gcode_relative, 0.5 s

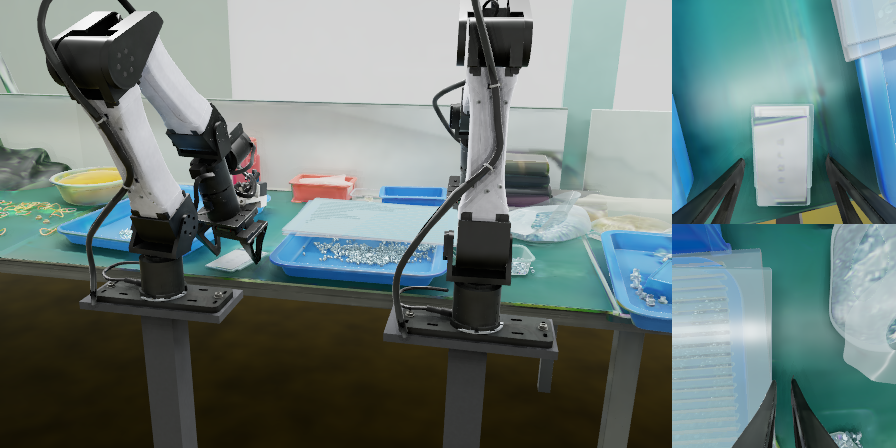R 391 -216 43, 41 -1 -91, -2 -100 1, 13. L 205 195 19, 32 -9 -94, -26 -96 0, 82. Camera -807 -226 418, 93 22 -30, 23 -97 0

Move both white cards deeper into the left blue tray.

T1 G91 G1 X0.0 Y0.0 Z0.0 A0.0 B0.0 C0.0 S13.0
T2 G91 G1 X8.2 Y-0.3 Z-4.6 A0.0 B0.0 C0.0 S83.1
